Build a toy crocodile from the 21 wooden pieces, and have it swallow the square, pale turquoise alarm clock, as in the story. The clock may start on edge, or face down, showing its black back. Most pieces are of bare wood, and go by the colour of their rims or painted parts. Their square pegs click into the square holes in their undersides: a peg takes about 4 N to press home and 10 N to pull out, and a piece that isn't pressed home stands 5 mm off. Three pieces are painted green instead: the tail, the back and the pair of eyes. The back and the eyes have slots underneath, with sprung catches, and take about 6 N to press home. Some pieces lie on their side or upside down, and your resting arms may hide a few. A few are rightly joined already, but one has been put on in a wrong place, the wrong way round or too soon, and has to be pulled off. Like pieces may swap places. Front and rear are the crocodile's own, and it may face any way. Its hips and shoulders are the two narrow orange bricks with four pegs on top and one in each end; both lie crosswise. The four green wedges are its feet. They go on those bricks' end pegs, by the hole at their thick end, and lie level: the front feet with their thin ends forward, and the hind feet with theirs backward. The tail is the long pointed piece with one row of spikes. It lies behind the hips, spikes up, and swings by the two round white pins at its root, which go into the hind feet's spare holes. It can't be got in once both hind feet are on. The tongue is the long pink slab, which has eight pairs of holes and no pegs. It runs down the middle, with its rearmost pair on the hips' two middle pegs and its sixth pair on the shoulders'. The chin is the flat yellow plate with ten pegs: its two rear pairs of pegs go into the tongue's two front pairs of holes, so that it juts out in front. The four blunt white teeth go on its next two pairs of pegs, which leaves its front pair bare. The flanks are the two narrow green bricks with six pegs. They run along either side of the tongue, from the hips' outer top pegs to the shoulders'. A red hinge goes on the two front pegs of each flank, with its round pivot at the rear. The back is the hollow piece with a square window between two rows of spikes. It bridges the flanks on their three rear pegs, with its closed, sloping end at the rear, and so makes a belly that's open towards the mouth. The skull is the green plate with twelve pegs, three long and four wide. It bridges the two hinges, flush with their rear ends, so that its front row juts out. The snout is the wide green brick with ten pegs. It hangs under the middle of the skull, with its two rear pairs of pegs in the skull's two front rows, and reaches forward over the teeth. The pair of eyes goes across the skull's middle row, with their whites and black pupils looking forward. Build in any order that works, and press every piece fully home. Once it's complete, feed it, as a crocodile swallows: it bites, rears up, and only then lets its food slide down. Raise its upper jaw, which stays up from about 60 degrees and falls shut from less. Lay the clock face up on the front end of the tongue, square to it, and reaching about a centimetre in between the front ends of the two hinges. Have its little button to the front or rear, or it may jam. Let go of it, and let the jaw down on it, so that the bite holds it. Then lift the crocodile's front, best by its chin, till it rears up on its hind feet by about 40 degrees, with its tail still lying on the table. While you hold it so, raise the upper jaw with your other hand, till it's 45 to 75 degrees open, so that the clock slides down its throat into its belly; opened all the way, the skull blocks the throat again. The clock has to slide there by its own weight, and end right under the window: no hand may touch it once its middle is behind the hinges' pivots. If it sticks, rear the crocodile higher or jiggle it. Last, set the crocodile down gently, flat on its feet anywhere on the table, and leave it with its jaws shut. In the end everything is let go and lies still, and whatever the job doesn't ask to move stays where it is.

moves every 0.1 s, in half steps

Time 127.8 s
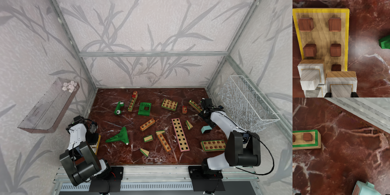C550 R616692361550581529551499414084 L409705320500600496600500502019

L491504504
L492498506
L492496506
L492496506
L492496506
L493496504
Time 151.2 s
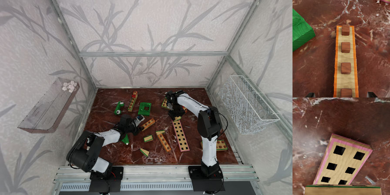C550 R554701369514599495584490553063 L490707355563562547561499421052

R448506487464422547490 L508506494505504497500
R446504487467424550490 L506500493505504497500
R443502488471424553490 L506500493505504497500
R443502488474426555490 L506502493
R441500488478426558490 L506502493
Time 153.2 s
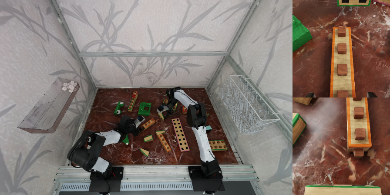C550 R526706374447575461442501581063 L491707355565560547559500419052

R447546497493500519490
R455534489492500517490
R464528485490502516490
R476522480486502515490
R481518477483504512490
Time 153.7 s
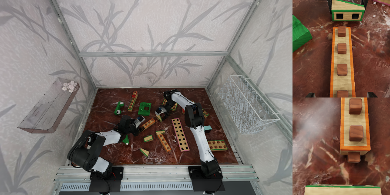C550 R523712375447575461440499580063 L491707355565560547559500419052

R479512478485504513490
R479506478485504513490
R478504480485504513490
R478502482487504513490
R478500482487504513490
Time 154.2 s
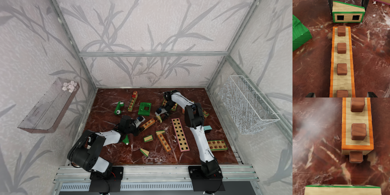C550 R523713374447575461440499580063 L490707355565560547559500419052

R478500482487504513490
R480500483487504511490
R484500488489502510490
R489498493492502508490
R495496497497502505490
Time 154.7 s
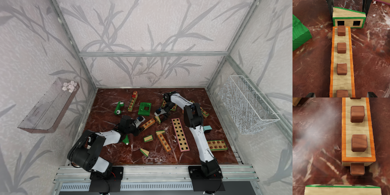C550 R520714372442570457441501581063 L490707355565560547559500419052

R498492500
R502494500
R501494502
R501494502
R503494503
R503494503
R501494502
R501494502
R501494502
R501494502 L506500510505498497500
R501494502 L514500520509498496500
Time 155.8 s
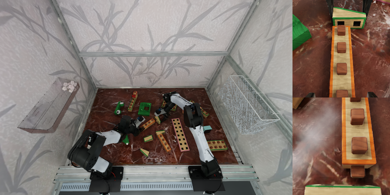C550 R520714372442569457441501581063 L491708355565560547559500419052

R501494502 L519512525509498496500
R501494502 L522518530510498494500
R501494502 L520522528509496496500
R501494502 L520520528507496496500
R501494502 L517510523507496498500
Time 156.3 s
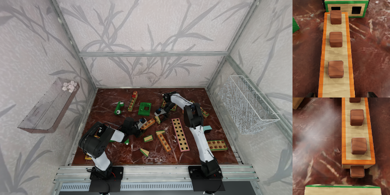C550 R520714372442569457441501581063 L494718355564562545558499418052

L512508519505496497500
L509494521505496495500
L505492520505496497500
L504492517
L503492515
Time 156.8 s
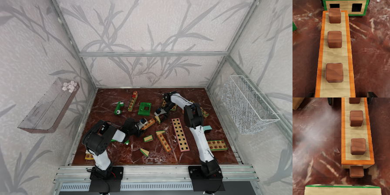C550 R520714372442569457441501581063 L495719356565561545557500418052

L503492515
L503492515
L503492513
L502492509
L501494506
L501496502
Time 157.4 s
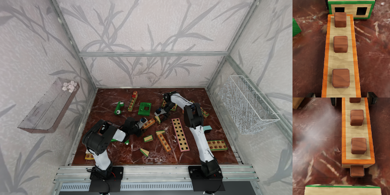C550 R520714372442569457441501581063 L495718358564561547559500419052

L501496502
hold
hold
hold
L502498500500500498460
L500498500500500498460
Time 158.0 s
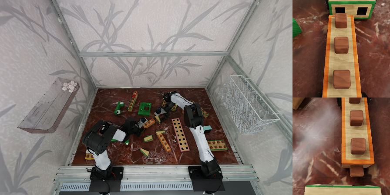C550 R520713372442569457441501581063 L495718358564561547559500419033

L500498500500500498465
L500498500500500500470
L500498500500500500470
L500498500500500500470
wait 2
L496510493495500503490
L489522485490500506490
L491520486490500506490
L491520486490500506490
L491520486490500506490
L491520486490500506490
L491520486490500506490
L491520486492500506490
L491520487493500504490
L491520487493500504490
L491520487493498504490
L493518488493500504490
L493516488493500504490
L492516490493500504490
L492516490493498504490
L495516488493500504490
L495516488493500502490
L492514490495498503490
L494514490495500503490
L495514488495500503490
L494514490495500503490
L494514490495500503490
L494514490495500503490
L494514490495500503490
L494514490495500503490
L494514490495500503490
L496512491495500503490
L496512491495500503490
L494514490495500503490
L494514490495500503490
R499502498 L494514490495500503490
R497502495498498501490 L496512491495500503490
R496502493 L496512491495500503490
R496502493 L494514490495500503490
R496504493 L494514490495500503490
R496504493 L494514490495500503490
R496504493 L496512491495500503490
R496504493 L496512491495500503490
R496504493 L494514490495500503490
R496504493 L494514492495498503490
R498504493 L494514490495500503490
R498504493 L494512490495500503490
R499504496 L494512490495500503490
R499504496 L496512491495500503490
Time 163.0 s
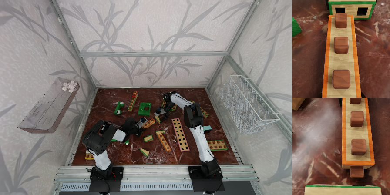C550 R520713372442569457441501581063 L495718357564561547559500419031

L496514491495500503490
L496514493495500503490
L496514493495500503490
L496512493495500503490
L496512493495500503490
R498504500 L493518488493498504490
R496506501502498500490 L489524485490498506490
R496510499 L491524486490498506490
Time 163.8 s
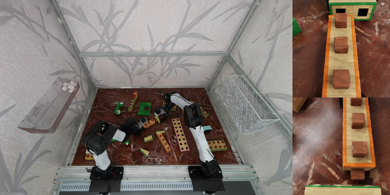C550 R520713371442569456441501581063 L495718357564561547559500419031

R497512497500498500490 L493520488490500506490
R495510495 L493520488490500506490
R491506496 L493520488490500506490
R487506495 L492524484490500506490
R483502494501500502490 L492524484490500506490
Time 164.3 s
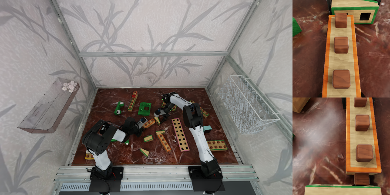C550 R519714370442568455440502580063 L495718357564561547559500419031

R480500491 L491522486490500506490
R476500488 L493520488490500506490
R464496477497498503490 L485538476483498510490
R454490468492496506490 L476558461476498515490
R441482455487492511490 L467576449468496521490
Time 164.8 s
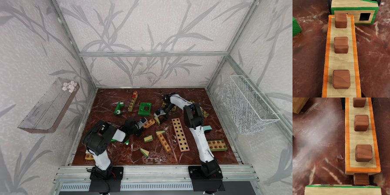C550 R519714370441568456441501581063 L495718357564561547559500419031

R426476439484490515490 L460592437461496525490
R415468426479488520490 L449608422451496531490
R402462412473486524490 L440624407444494536490
R405462415475486525490 L444620410446494534490
R409462416476488523490 L447616413449496533490
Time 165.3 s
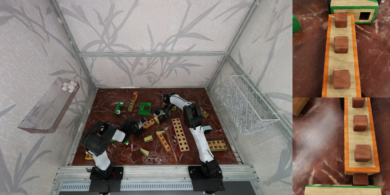C550 R518714369441568456441501581063 L494718357563562547560499420031

R409462416476488523490 L447614413449496533490
R409464416476488523490 L447614413449496533490
R432474440484490517490 L461586439461496524490
R454486462489492510490 L478558464476498515490
R474492481497496503490 L489534479486498509490
R494500501502498499490 L501510496496500501490
R492500500 L499518494493500502490
R490498498 L498520493493500502490
R490500498 L496522491493500504490
R490500498 L496522491493500504490
R490498498 L496522491493500504490
R490498498 L496522491491500504490
R492498498 L496522491491500504490
R492500498 L496522491491500504490
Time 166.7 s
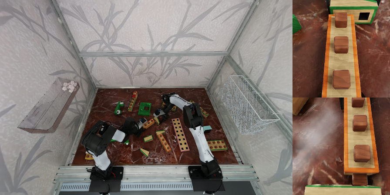C550 R518714369442568456440500580063 L494718357563562547559499420031

R492500498 L496522491493500504490
R496498499 L496522491493500504490
R503498503 L496522491493500504490
R503498503 L496522491491500504490
R503498503 L496522491493500504490
R503498503 L496522491493500504490
L496522491493500504490
L496522491491500504490
R480492481497500503490 L483542475483498510490
R458484463495498505490 L473562458473496516490
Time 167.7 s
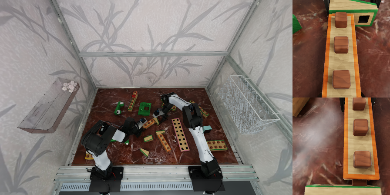C550 R517714369442569456440501580063 L494718357563562547559499420031

R441476445489494510490 L463582442463496524490
R427468429484492515490 L454600427456496528490
R414460413478488521490 L442618410446494534490
R403450400473486526490 L431636393439494541490
R410450404473490526490 L436628398441494539490
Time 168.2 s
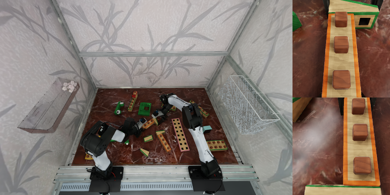C550 R515714368442568456440501580063 L493718356563563546560499420031

R412450403472494524490 L436626398444494538490
R412450403474494522490 L436626398444494538490
R410450404474490521490 L436626398442494537490
R410450406474482522490 L438626399442494537490
R409448408474476522490 L438626399442494537490
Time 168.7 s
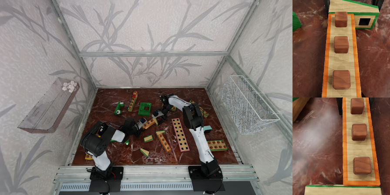C550 R515714367442569457441500581063 L493718356563563546560499420031

R411450410473476524490 L438626399442494537490
R411450410473478526490 L438626399442494537490
R413452409470486530490 L438626399444496538490
R415454409468490531490 L438626399444496538490
R415452407470490530490 L438626399444496538490
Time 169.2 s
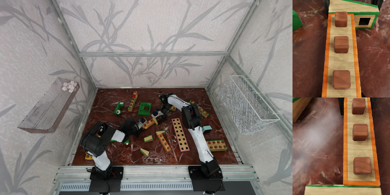C550 R515714368443569455439502579063 L493718356563563546560499420031

R414450405473490526490 L438626399444496538490
R414450405473490526490 L438626399444496538490
R413452407473490526490 L438626399444496538490
R440466434482492516490 L458596428458498529490
R466480463492496508490 L475564457473498518490
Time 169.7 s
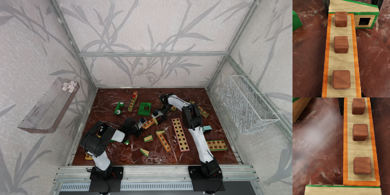C550 R515714368443569456439501580063 L493718356563563546560499420031

R491488487500500500490 L489536477484500508490
R514498510506502493490 L501510496496502501490
R512498509506502493490 L499516494493502502490
R511498507506502493490 L498522489493500504490
R511496507506502493490 L496522491493500504490
R511496507506502493490 L496522491493500504490
R511496507506502493490 L497522489493500504490
R511498507506502493490 L496522491493500504490
R511498507506502493490 L496522491493500504490
R511498507505502495490 L498522489493500504490
R511498507505502495490 L498522489493500504490
R509498506505500495490 L498522489493500504490
R507498504505498495490 L498522489493502504490
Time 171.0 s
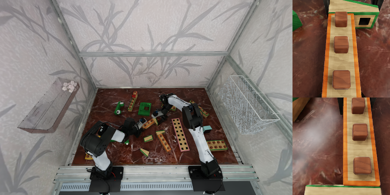C550 R515714368443570457440501580063 L493718356563563546560499420031

R505498503 L498522489493500504490
R505498503 L498522489491500504490
R505498503 L498522489491500504490
R503496503 L498522489493500504490
R503496503 L498522489491500504490
R503496503 L498522489491500504490
R503498503 L498522489491500504490
R503496503 L498522489493500504490
R503496503 L498522489491500504490
R503498503 L498522489491500504490
R503498503 L498522489491500504490
R500498502500500500522 L498522489491500504490
R496500501500500502522 L498522489493500504490
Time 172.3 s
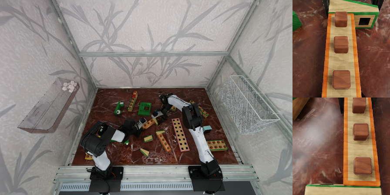C550 R516715368445572457439501580073 L493718356563563546560499420031

R499490504500500502520 L498522491493500504490
R492478500496500507500 L497522489493500504490
R500456500495508505500 L497522489493500504490
R512442501492516500500 L497522489493500504490
R537442501491540487500 L498512491493500504490
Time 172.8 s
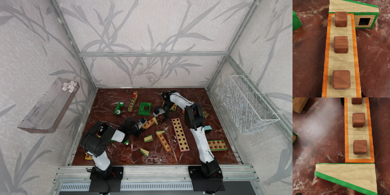C550 R521708371448576461443503582083 L493718356563563546560499420031

R555448503490562475500 L498502491493500502490
R573458489487580468500 L497484489491500504490
R575468487489588469500 L493466486488500505490
R577476480489590470500 L496448491493500504490
R577478480490592473500 L501430502
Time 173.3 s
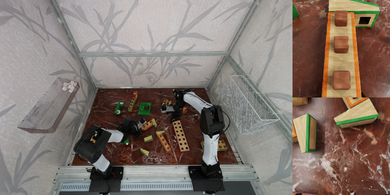C550 R540696366456588482490515598083 L491716352559569541560496420031

R577478480491594477500 L511424521510500494490
R579478480493596480500 L520418536519500490490
R579478480496598485500 L524422545524500485490
R579478480497598485500 L527422550529500484490
R577480480498600489500 L528424552530500485490
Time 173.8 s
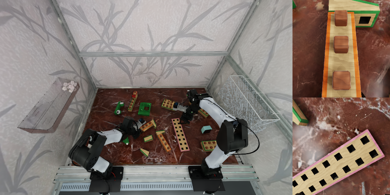C550 R562687360470595505550512586083 L489715349557573537561493421031

R578478482502600492500 L530424553531500483490
R578480482503602495500 L529426550530502485490
R578480484507602498500 L529428548529502484490
R578480484510602500500 L527434542526510488490
R580480484512602503500 L524442535522516493490
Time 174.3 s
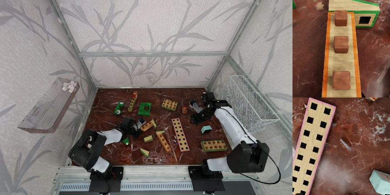C550 R583678353490596525593500537083 L489715349557574537560494420031

R575480487515594506500 L516448529518530500490
R568482490517586506500 L511454521515542506490
R544492498515558508500 L505456520510552509490
R523500508512536509500 L501460521508558510490
R502512517508516510500 L499462522506564508490
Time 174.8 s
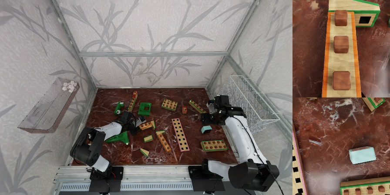C550 R598671348507593536600496493083 L486712352555580524543497410031

R489518522503506511500 L497464520505566505490
R482520524503500511500 L497462522505568497490
R481520526503498511500 L494462523504568491490
R481518526503496511500 L494460532506566483490
R481518526503496511500 L494454542512562476490
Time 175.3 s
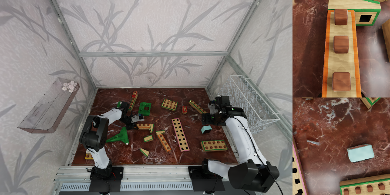C550 R599672347507593535599496490083 L481711354557582494510486402031

R483516529506496510500 L496452552521558466490
R483512527506496508500 L497450565527554457490
R489506522505496505500 L496458585536546447490
R492498515505498503500 L496466602542540438490
R496498509 L495488606544528445490
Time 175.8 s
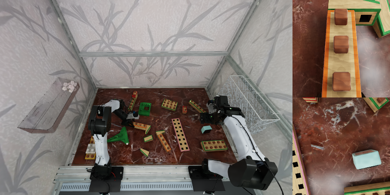C550 R598674350504593537600500491083 L474713359565570471480479404031

R497496503 L497504606544518453490
L504508594543508467490
L511508589541500477490
L514500579540496481490
L514508578541496485490
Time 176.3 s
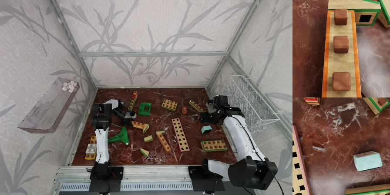C550 R597673351503593538600500491083 L472717362572562468474481405031

L514508578540498487490
L515508576540498489490
L513506575540498489490
L510506577542498490490
L510506577541498491490
L512506577541498491490
L513506575541500491490
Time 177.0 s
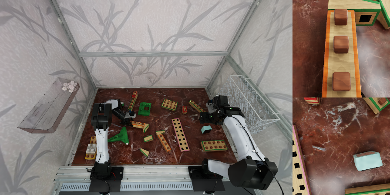C550 R597674350503593537600500491083 L472717362573561469475481405031

L510506577541498491490
L510506577541498491490
L511506575541498491490
L510506570541500491490
L508506560536500494490
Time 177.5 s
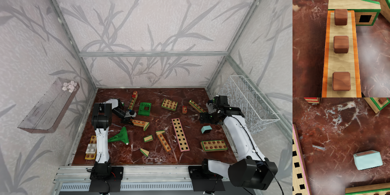C550 R597674350503593537600500491083 L473717367575561473475488404031

L505506547530500497490
L504506534523500497490
L501504529519500498490
L500504525516500500490
L500504518514500501490
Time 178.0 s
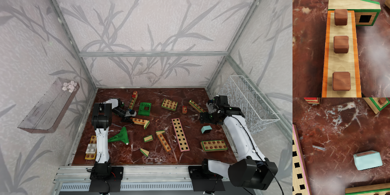C550 R597673350503593537600500491083 L474718370576561478475495403031

L500504516512500501490
L499504512510502502490
L499504506505502503490
L497504503
L498502501
L498502501
L498502501
L498502501
L498502501
L498502501
L498502501
L498502501
hold
L505492505500500500490
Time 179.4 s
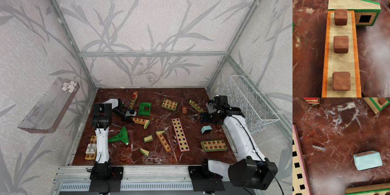C550 R597673350503593537600500491083 L474718371576562479475498403031

L515482508499500498490
L513482505497500497522
L511484497491498496522
L506486485483496494520
L503488480483496494500
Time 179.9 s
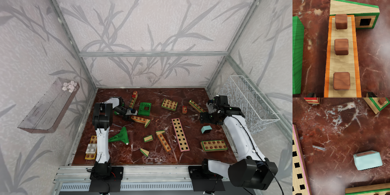C550 R597673350503593537600500491083 L476717375575564483473505404051

L503488480481496493500
L503488480481496493500
L503488480481496493500
L498478481483496494500
L496466485486496497500
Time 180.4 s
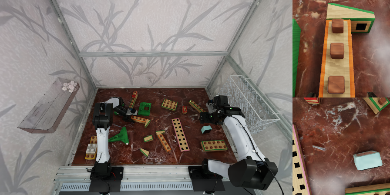C550 R597673350503593537600500491083 L476716373576562479474500404051

L486442482486500497500
L474418479486500499500
L466400488490500498500
L463392491494500499500
L469402499502500499500
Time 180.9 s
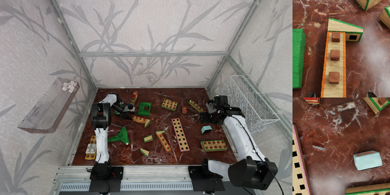C550 R597673350503593537600500491083 L472706374577559476475494403051

L477418503506500499500
L486444499508500502500
L490462500508500502500
L492470498508500502500
L492472498506500501500
L492472498506500501500
L492472498508500502500
L490474500508500502500
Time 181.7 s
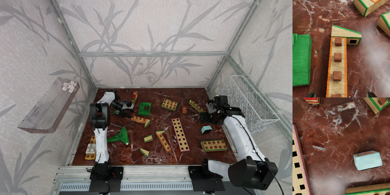C550 R597673350503593537600500491083 L471700375577559477475496403051

L489474502510498502500
L478470490509492506507
L466468477510484509507
L443464447509474513511
L424460430510464517507
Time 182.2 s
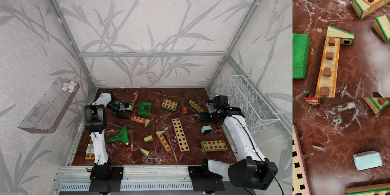C550 R597673350503593537600500491083 L466695368578561485483497401063

L408470412509460521506
L402484402509458521500
L403512400509458523500
L405532401509460523500
L414558415509464523500
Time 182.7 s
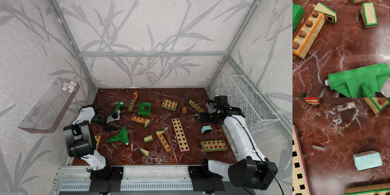C550 R597673350503593537600500491083 L447692346573568510514500401066

L419578427509466523500
L441586447506474518500
L460584460505482514500
L483562477502492509500
L498542483499498506500
